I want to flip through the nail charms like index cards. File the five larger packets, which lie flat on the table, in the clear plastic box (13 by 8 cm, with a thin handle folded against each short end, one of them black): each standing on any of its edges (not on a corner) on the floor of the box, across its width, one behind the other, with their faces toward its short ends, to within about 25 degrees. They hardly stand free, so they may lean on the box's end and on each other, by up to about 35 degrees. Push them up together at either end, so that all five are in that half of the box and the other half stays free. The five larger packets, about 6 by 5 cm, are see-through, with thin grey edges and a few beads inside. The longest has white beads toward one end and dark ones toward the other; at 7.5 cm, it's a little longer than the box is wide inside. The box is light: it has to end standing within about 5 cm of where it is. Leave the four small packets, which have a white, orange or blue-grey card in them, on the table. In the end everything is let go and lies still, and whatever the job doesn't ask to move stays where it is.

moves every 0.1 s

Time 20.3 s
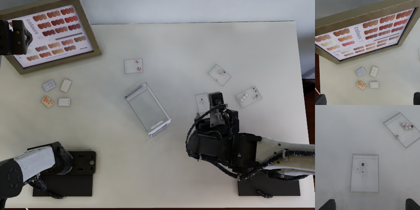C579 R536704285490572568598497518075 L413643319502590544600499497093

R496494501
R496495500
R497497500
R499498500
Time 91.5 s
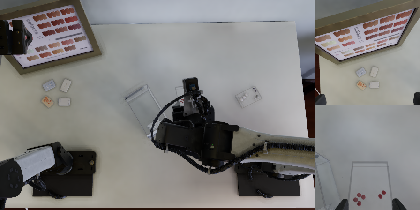C579 R515683289490576564598498517047 L413643319502590544600499497093

R472476463452475475500
R466480466454476479500
R465486474460479485500
R465490479465481489500
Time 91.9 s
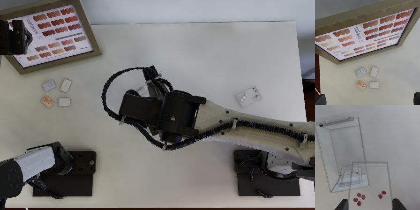C579 R500675281495597526591494540047 L413643319502590544600499497093

R474501485471485492500
R479506490476488494500
R489512494482492495500
R494513498487494496500
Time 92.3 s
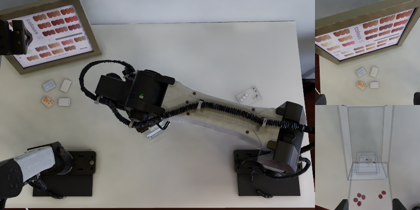C579 R494678279501600503586498551047 L413643319502590544600499497093

R498509499492496498500
R497504501496498500500
R496500503
R496500504
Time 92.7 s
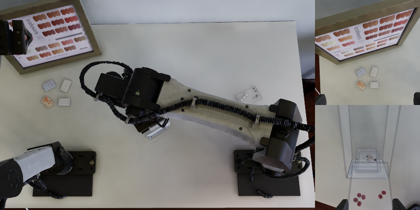C579 R494679278503600498585499553047 L413643319502590544600499497093

R496500504
R496500504
R497500504
R498500503
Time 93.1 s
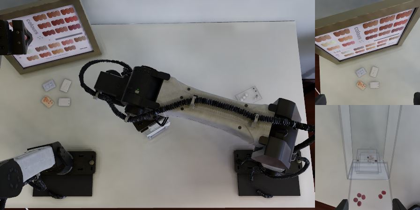C579 R493679279502600498585499553047 L413643319502590544600499497093

R499500502
hold
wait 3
R499508500498500499500
R499516500496500498500
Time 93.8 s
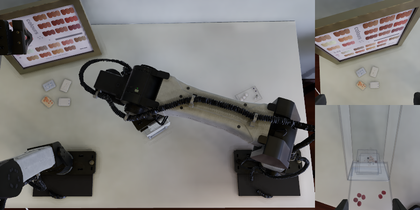C579 R493680279503600497585499553047 L413643319502590544600499497093

R498526499492500496500
R498532499489500495500
R498535499488501494500
R497533499488501495500
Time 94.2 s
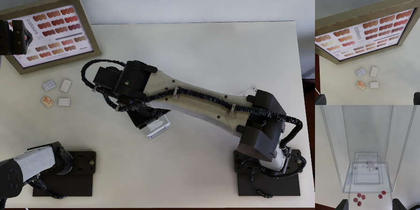C579 R493689279510599487585498552047 L413643319502590544600499497093

R496529499490501496500
R495525500491500498500
R495520499494500499500
R494517499496500501500
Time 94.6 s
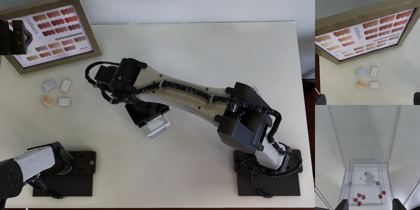C579 R493697279516596478586498551047 L413643319502590544600499497093

R496513497
R498512496499500501500
R502512494
R504510493
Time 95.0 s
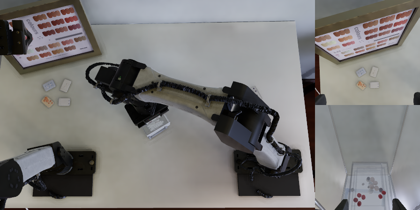C579 R493699279515596477586499551047 L413643319502590544600499497093

R503508493
R502505494
R500503495
R500503495
R500503495
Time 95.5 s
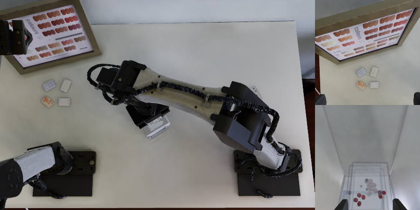C579 R494700279516596477586498551048 L413643319502590544600499497093

R500503495
R500503496
R500502497
R500502497
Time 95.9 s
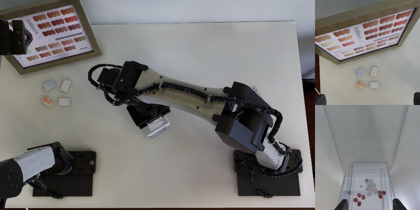C579 R494700279514596477586499551048 L413643319502590544600499497093

R500502497
R500502498
R500502498
R500502498
R500502498
R500502498
R500502498
R500502498
R500502498
R499501497
R499501497
R498501496
R498501496
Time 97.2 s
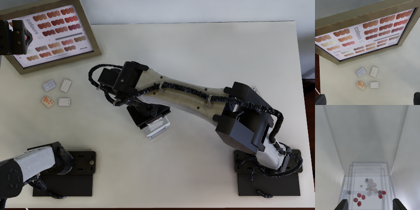C579 R494700278514596477586500551048 L413643319502590544600499497093

R498501496
R498501496
R498501496
R498501496
R498501497
R498501497
R499501497
R499501498
R499501498
R499501498
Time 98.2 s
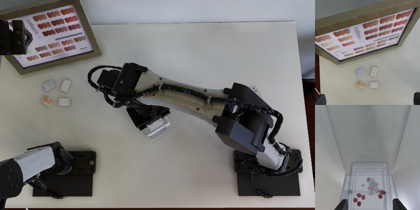C579 R494700278514596477586499551048 L413643319502590544600499497093

hold
hold
hold
hold
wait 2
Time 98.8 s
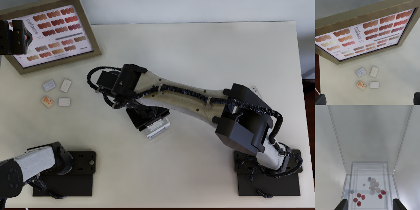C579 R493700277514596477586500551048 L413643319502590544600499497093

R500501501499500499514
hold
R500500501500500500496
R500500502500500500492
